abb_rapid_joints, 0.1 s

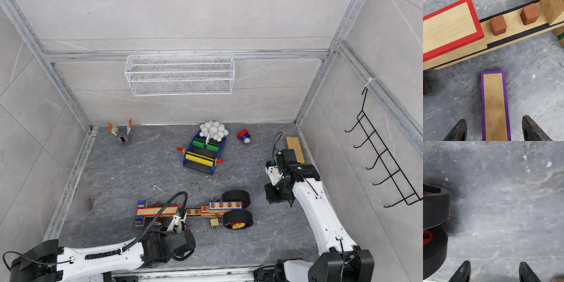R joints 1 77 66 -70 -1 -8, 252 -296 145, 16 3 -99, 16 -99 0, 45. L joints -72 80 42 -34 -24 -49, 152 66 57, 48 -15 -86, -32 -95 -1, 52. Camera -67 -30 912, 61 -4 -79, -5 -100 2
T_ROB_R: MoveAbsJ [1.2,76.7,66.1,-69.7,-1.4,-8.2], vmax, fine, tool0;
T_ROB_R: g_MoveTo 44.7;
T_ROB_L: MoveAbsJ [-72.1,79.7,42.0,-34.2,-24.5,-49.0], vmax, fine, tool0;
T_ROB_L: g_MoveTo 52.3;

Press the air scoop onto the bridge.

T_ROB_R: MoveAbsJ [1.4,77.0,66.0,-70.3,-0.4,-7.8], vmax, fine, tool0;
T_ROB_R: g_MoveTo 45.4;
T_ROB_L: MoveAbsJ [-71.8,79.7,41.9,-34.8,-24.8,-49.0], vmax, fine, tool0;
T_ROB_L: g_MoveTo 53.7;
